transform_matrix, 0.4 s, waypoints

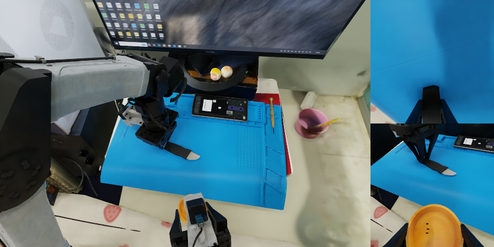R 128 7 50, 84 26 -47, 28 -96 -3, 63. L 309 96 18, -6 -4 -100, 90 -42 -4, 24. Camera 39 -3 542, 53 7 -84, 6 -100 -4
right matrix: 0.461 0.285 0.840 0.128 0.109 -0.958 0.265 0.007 0.881 -0.030 -0.473 0.050; gripper: 0.063
left matrix: 0.422 0.905 -0.061 0.309 0.905 -0.425 -0.039 0.096 -0.061 -0.039 -0.997 0.018; gripper: 0.024

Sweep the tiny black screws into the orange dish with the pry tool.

right matrix: 0.460 0.285 0.841 0.128 0.102 -0.958 0.269 0.008 0.882 -0.038 -0.470 0.052; gripper: 0.022
left matrix: 0.407 0.912 -0.041 0.317 0.911 -0.409 -0.045 0.096 -0.058 -0.019 -0.998 0.017; gripper: 0.000
